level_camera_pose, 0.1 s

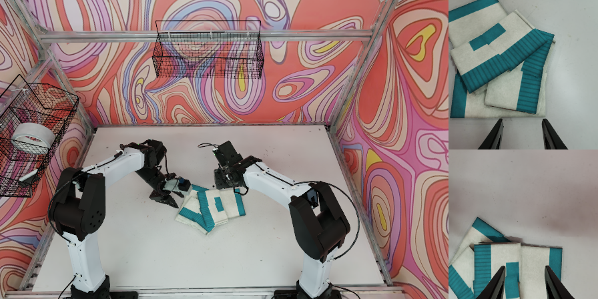R 1 782 501, -21 87 44, 97 12 23, 41. L -166 810 432, 53 81 -23, -32 -6 -95, 41. Camera 887, 0 77 63, 100 0 0
R500695375479587544597512523041 L459702358553581477468494405041

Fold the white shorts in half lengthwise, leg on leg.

R500695375479587544597512523040 L460703355549581467460488409040
